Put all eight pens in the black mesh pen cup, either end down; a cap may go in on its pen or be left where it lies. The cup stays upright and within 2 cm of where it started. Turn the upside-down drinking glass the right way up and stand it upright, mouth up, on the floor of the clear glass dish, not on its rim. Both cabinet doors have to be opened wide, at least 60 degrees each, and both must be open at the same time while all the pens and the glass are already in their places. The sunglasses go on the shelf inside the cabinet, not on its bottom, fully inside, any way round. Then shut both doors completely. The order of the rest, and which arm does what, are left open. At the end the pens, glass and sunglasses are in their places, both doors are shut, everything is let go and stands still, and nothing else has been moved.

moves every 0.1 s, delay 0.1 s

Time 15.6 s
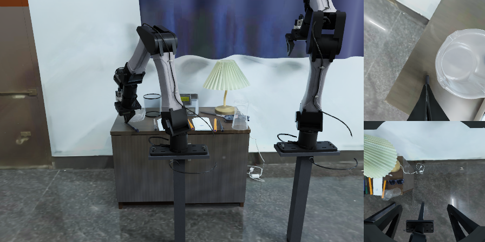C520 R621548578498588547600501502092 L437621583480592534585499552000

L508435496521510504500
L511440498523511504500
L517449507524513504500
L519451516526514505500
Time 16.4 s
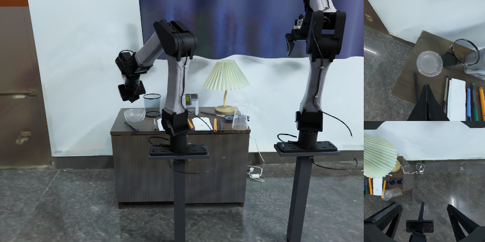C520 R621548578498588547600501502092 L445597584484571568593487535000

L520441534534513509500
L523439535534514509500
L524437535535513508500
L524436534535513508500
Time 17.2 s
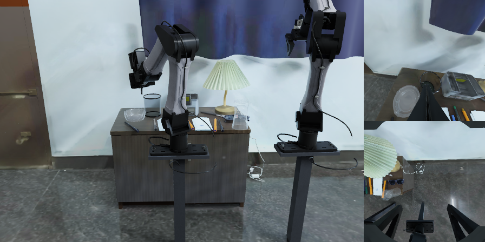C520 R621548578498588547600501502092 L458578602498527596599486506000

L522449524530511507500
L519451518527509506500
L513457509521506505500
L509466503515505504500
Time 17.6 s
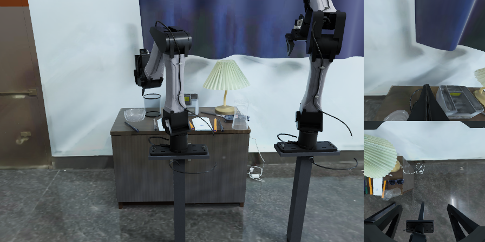C520 R621548578498588547600501502092 L463571610506506600599489495000

L505473500511503503500
L505479500508503503500
L504482500506502502500
L504485500505502502500
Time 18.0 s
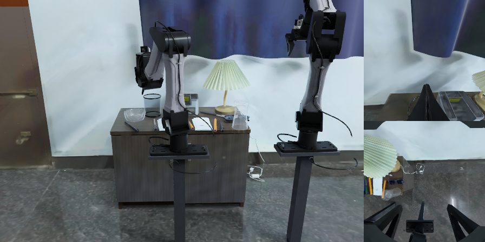C520 R621548578498588547600501502092 L464567610507499600599491493000

L503487500504502501500
L503488500504502501500
L502491500503501501500
L500493500
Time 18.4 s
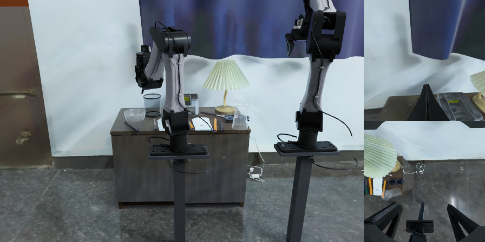C520 R621548578498588547600501502092 L465565610509496600599492491000

L500495500
L500496501
L499496501
L499496501
L499496500
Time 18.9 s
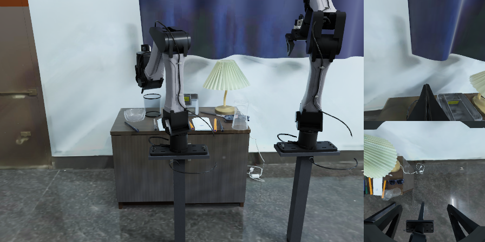C520 R621548578498588547600501502092 L465564610509495599599492490000

L499498500
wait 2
L496503496497498500514
L493508493493497499508
L486517486487494497508
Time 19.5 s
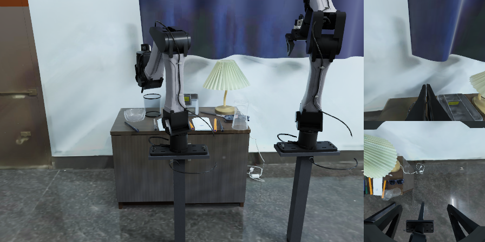C520 R621548578498588547600501502092 L465564610509495599599492490006

L482527481481492495500
L475536476476490494508
L474544474472490493506
L474549473470490492509
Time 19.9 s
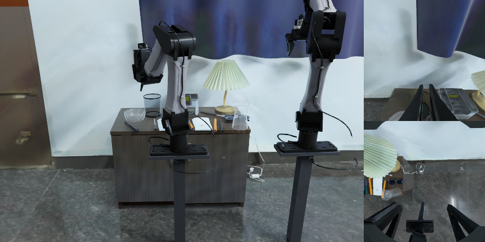C520 R621548578498588547600501502092 L461566605503507600599488497015

L476549473470490492506
L478550472470490493509
L479550471470490493506
L479549470470489493508
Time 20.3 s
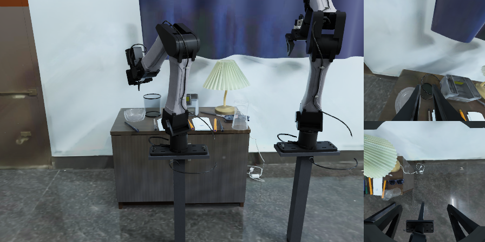C520 R621548578498588547600501502092 L454576599496531595598482510026

L479548470470489493505
L480548469470489493500
L480551468469490493500
L481557468468490492500
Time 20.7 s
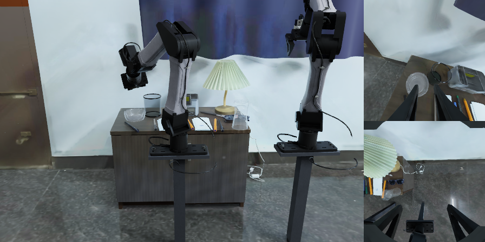C520 R621548578498588547600501502092 L447583593489551585595482524032

L483561467467490491500
L487561469468490491500
L489558470469490491500
L493547475475492493500
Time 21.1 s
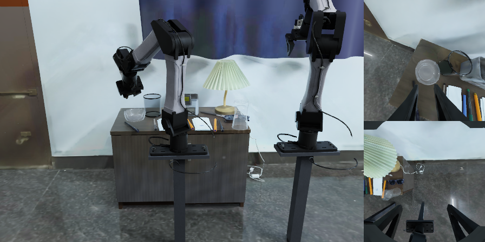C520 R621548578498588547600501502092 L442595588485571568591484537032

L496542478478494494500
L499538481481494495500
L499537483482494495500
L501535484483495494500
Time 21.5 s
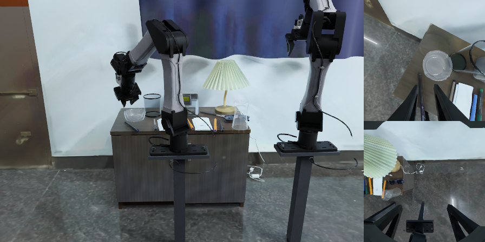C520 R621548578498588547600501502092 L439603585483582555588488545032

L503531486485496494500
L504528487486496495500
L505528486487496495500
L505527487487496495500
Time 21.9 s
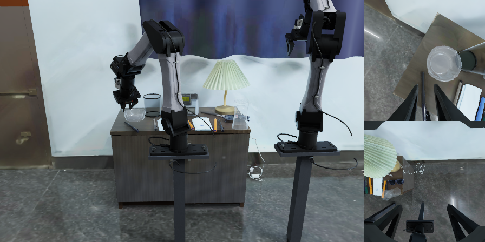C520 R621548578498588547600501502092 L438608584483586548587490549032

L504528487487496494500
L504526487488497495500
L505522487489498495500
L507520486490498495500
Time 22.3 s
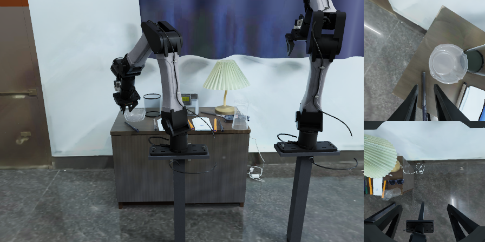C520 R621548578498588547600501502092 L437611584483588544586492551032

L507518487491499496500
L507518488492499496500
L507518488492499496500
L507518488492499496500
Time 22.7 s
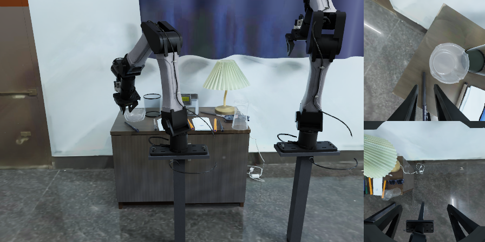C520 R621548578498588547600501502092 L437611584483589543585492551032

L506517489493499496500
L505512491495499497500
L503506494497499498500
L502503496
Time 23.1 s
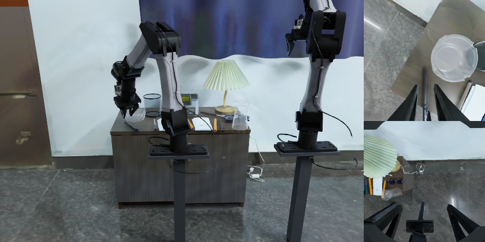C520 R621548578498588547600501502092 L438615581485591537585493552032

L502502497
L501502499
L501502499
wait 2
L501502499
hold
L501502499
hold
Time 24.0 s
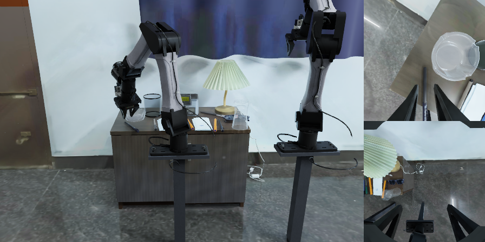C520 R621548578498588547600501502092 L439615581485592536584492553032

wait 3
L499501501
L499503501
L500506501
L499508502
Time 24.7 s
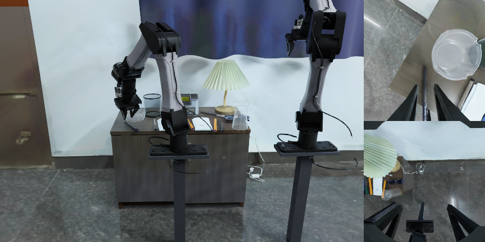C520 R621548578498588547600501502092 L439616580486592536584492553032

L498506503
L497505505502501501500
L497505505
L497505505
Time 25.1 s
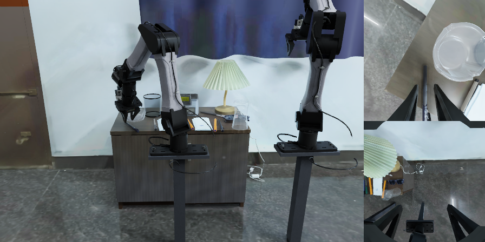C520 R621548578498588547600501502092 L440619580487593535584492553032

L498506504
L498506504
L498505505502501502500
L497506505
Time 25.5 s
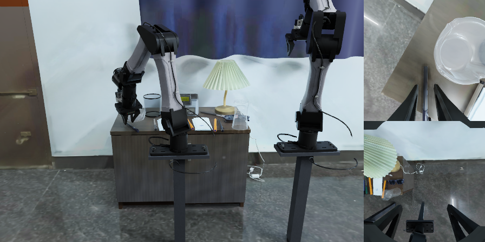C520 R621548578498588547600501502092 L440622580487593535584492553032

L497506505
L497504505
L497504504
L497505504
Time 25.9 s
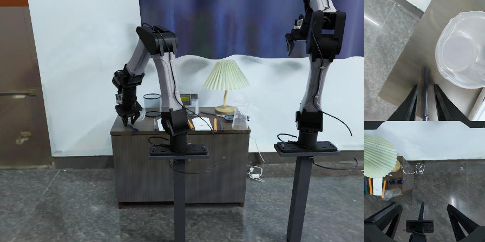C520 R621548578498588547600501502092 L440624580487593535584492553032

L498507503
L499510502
L500512501
L500500500500500500500
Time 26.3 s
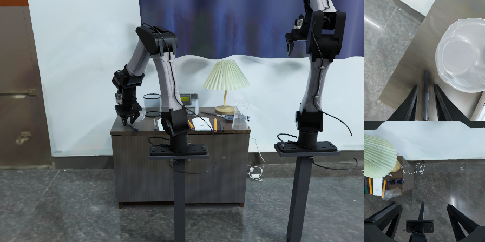C520 R621548578498588547600501502092 L439624581485591537585493553032

L500500500500500500500
hold
hold
L501501499500500500477
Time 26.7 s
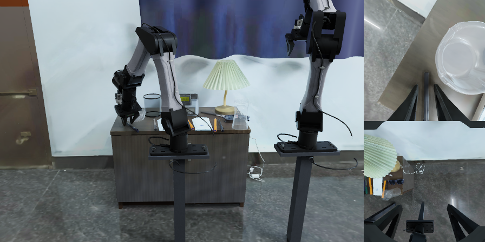C520 R621548578498588547600501502092 L438624582484591538585493553032

L501501499500500500477
L501501500500500500479
L501500500500500499491
L501500500500500499493
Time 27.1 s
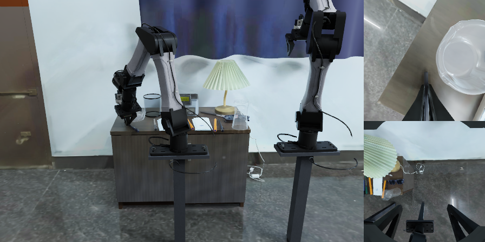C520 R621548578498588547600501502092 L438624581484591538585493553008

L501500501500500499493
L501500501500500499493
hold
L501496500
L502492499
L503478497501501500493
L504464495502502500493
L504449495509504502493
L501437499517506505493
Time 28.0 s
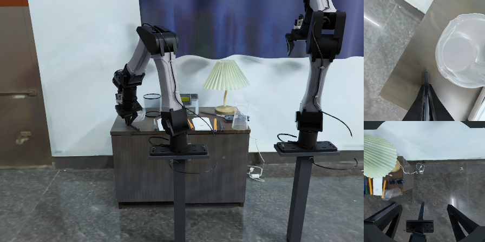C520 R621548578498588547600501502092 L440622579486592536584492553008

L502435504523509508493
L506442504524511508493
L511449511525513508493
L511449520528514509493
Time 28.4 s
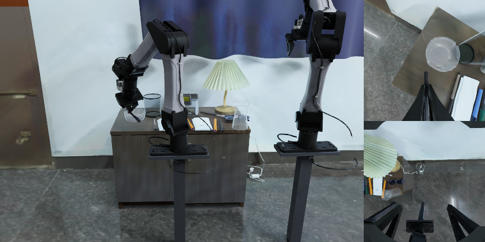C520 R621548578498588547600501502092 L442607579485584552587486547008

L511447527530514511493
L511445531532513512493
L512442533533513513493
L513440534534512513493
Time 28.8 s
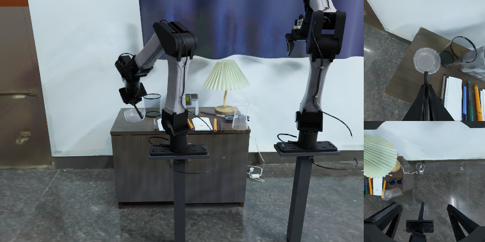C520 R621548578498588547600501502092 L447599583488571570592481535008

L515437536534513513493
L517436536535513513493
L517434536535512513493
L519434536536512513493
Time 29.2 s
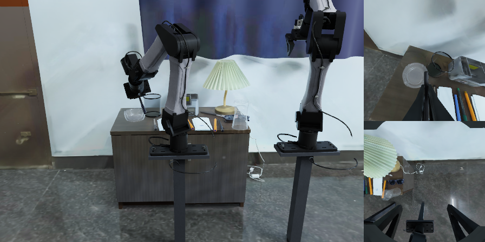C520 R621548578498588547600501502092 L452591591493552585595479521008

L520432536536512514493
L521434535536512513493
L521440534535511512493
L521442531535511511493
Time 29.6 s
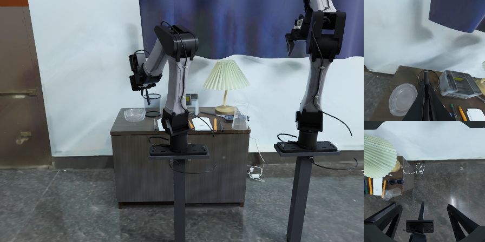C520 R621548578498588547600501502092 L459580601500527596598482505008

L518445524531509511493
L515446518528507510493
L510452509523505509493
L505460504517503508493
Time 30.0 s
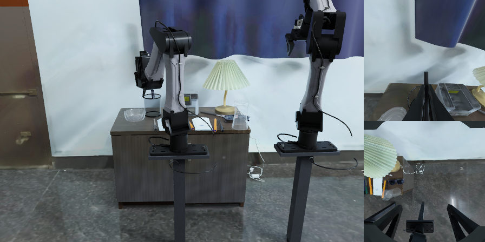C520 R621548578498588547600501502092 L464574609507508599599486494008

L502467501513502507493
L502472500511502506493
L501474500510501505493
L501476500509501505493
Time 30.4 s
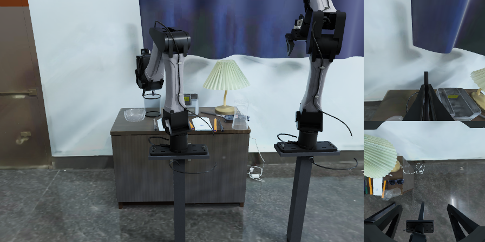C520 R621548578498588547600501502092 L465570610508502600599489492008

L501480500507501504493
L500484500506501503493
L500487501504500502493
L499490501503500502493
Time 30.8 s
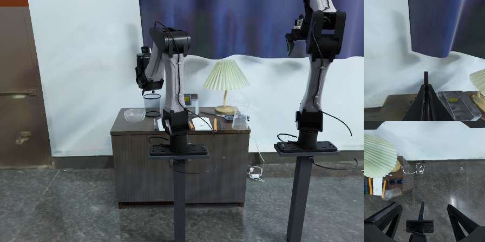C520 R621548578498588547600501502092 L466567610509497600599492490008

L498494501
L498496500
hold
hold
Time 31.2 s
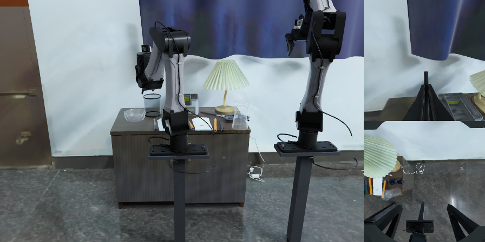C520 R621548578498588547600501502092 L466565610510495599599493490008

hold
L500500509500500500509
L499501517
L497505530
L497515540497499499500
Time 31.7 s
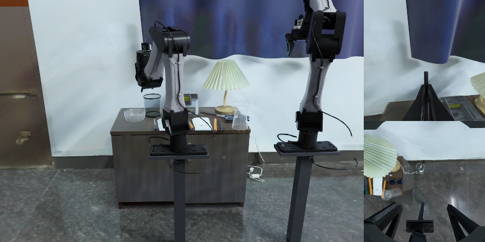C520 R621548578498588547600501502092 L465562613511492599599494489008

L497516531497498498500
L495520524497496499500
L494523519497496499500
L495529515497496499500
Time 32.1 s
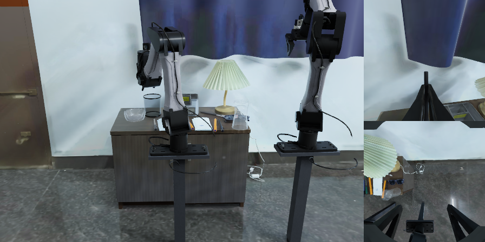C520 R621548578498588547600501502092 L466564622513493599599494487008

L496531509498496499500
L497531503499497500500
L498532500500497500500
L499539499499497500500
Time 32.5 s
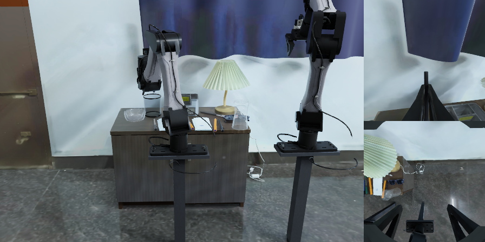C520 R621548578498588547600501502092 L465571625512494599599493488008

L500546498498497500500
L500546497497497499500
L501542496498497499500
L501533495499497500500
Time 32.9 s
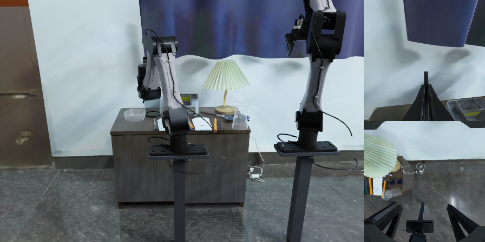C520 R621548578498588547600501502092 L465580626512494599599493488008

L501528495499497500500
L501522494498497500514
L501519495497497499513
L501519495496497499508
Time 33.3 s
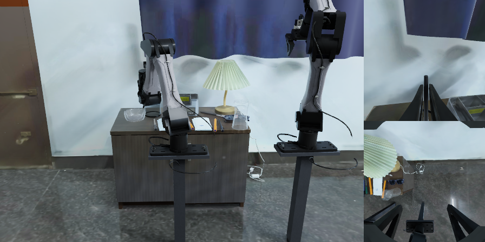C520 R621548578498588547600501502092 L465584626512492599599494488017

L501521495496497499500
L500520491495497498500
L500519486495497498500
L499512475494498498500
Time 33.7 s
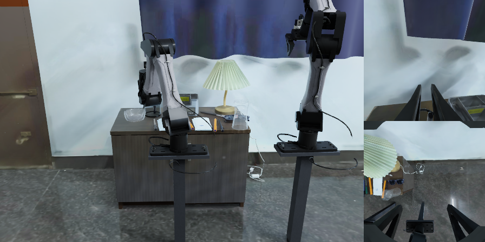C520 R621548578498588547600501502092 L466584625511491599599494488021

L496499465495498499500
L497489467497499501500
L497478467493498502500
L502482468486499502500
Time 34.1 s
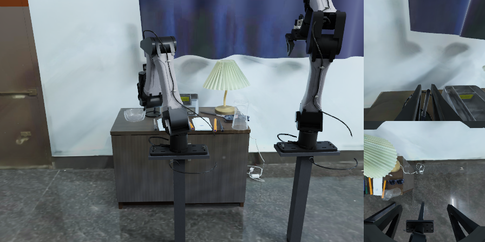C520 R621548578498588547600501502092 L465584616508495600599492491021

L506495465476499500500
L506508465470498499500
R491508495502497501500 L507533464464498497500
R482516490504495501500 L507551463460497495500
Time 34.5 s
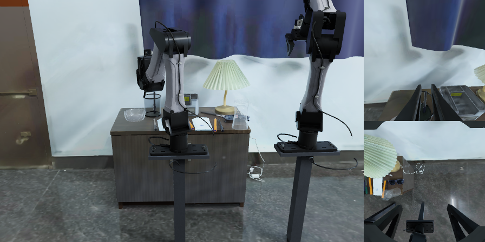C520 R621548578498589546600501502092 L466571607506505600600497494021

R473523485506492502500 L504557466462497495500
R468519485510491502500 L502551469466496496500
R467516488513491503500 L500540472471496498500
R476509496511494503500 L499526478480497499500
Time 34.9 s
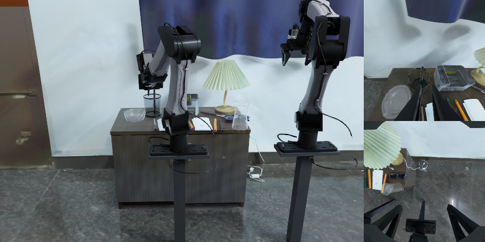C520 R613558571494588546599502510092 L468583599505535593600493497021

R476510498511494504500 L500520479482497500500
R473513498511493504500 L500519479482497500500
R467520491511491505500 L500518478481497501500
R475511494510494504500 L500512482485498501500
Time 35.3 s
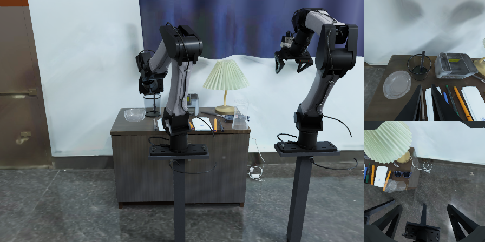C520 R605565567488585551598502519092 L468590594504551586600492501021

R477509497511495505500 L501514480484498501500
R475512498511494505500 L502516479483498501500
R470520494511492504500 L503517477481498501500
R478512497510495503500 L504512481485499501500
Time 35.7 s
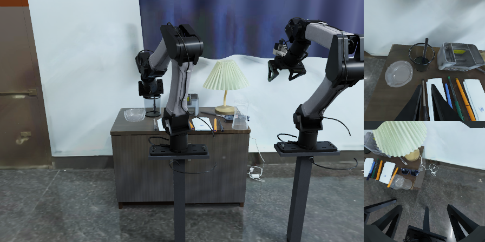C520 R596572562480582554596505529092 L468594590501563578600492505021

R479510499511496504500 L504514480484500501500
R478512501512497504500 L504517479483499501500
R471520496513494504500 L505520478481499500500
R479511500511497504500 L505517481484500500500
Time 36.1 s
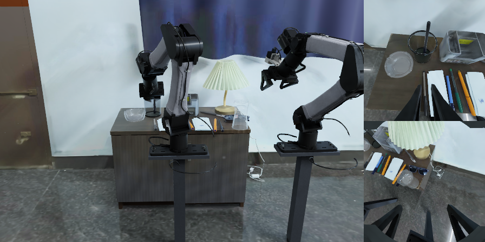C520 R588580558472578556592505539092 L468598586499572569600494507021

R480509504512498505500 L504521481482499500500
R478509506514497506500 L504526481480499499500
R474516502514494505500 L504528481479499499500
R479509503512496505500 L503524482482499499500
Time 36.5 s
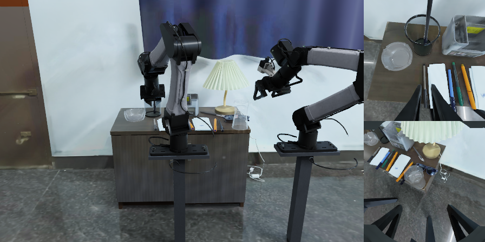C520 R580588555465574557587504548092 L469603583498580560600496509021

R482502511513498506500 L503522483482499499500
R484499516513498507500 L503520485483499499500
R484501515512497507500 L503519486483499499500
R485499513512496506500 L504518485484499499500
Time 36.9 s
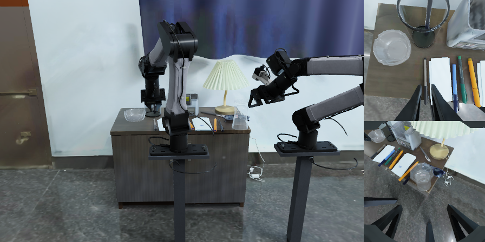C520 R575594555460570560584503553092 L469608581497587549599497510021

R484495511511495506500 L504516485486499499500
R485494509510495505500 L504514486487499499500
R487492507509495505500 L503511486489499499500
R489493507508496504500 L503511487489499498500
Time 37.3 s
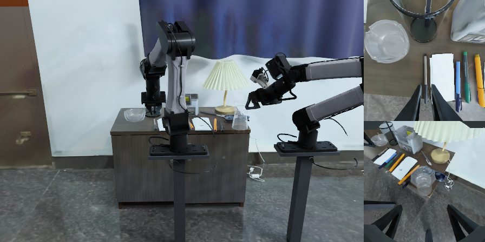C520 R573596557457564563583502555092 L469611580497591542600499510021

R490494506507496503500 L503512487488498498500
R490496506506495503500 L504514488486498498500
R490497505506495503500 L504514487487498498500
R492498504504496503500 L504511486489498498500
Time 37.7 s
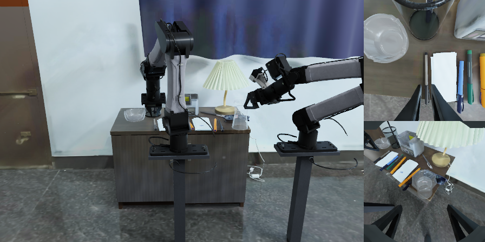C520 R571595558454561564582501557092 L469613580496593537599500510021

R493497503504497502500 L504508486491498498500
R494495503504497502500 L504506487492499498500
R495496503503498502500 L504506487492499498500
R495497503503498502500 L504506487492499498500
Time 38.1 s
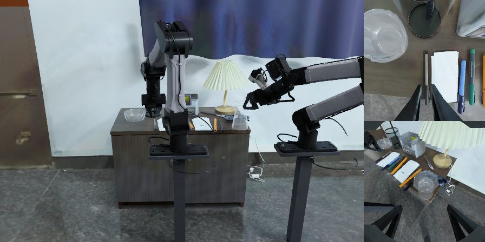C520 R571595558453560564581500559092 L469614580496594535599501511021

R496497502502498502500 L504506488492499498500
R497498502 L504505489493499498500
R499498501 L504504491495499498500
L502502493497499499500
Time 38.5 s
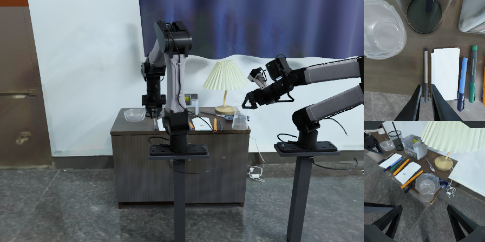C520 R569595559450558565580501561092 L469615578496595531599500511021

L501501496
hold
hold
hold
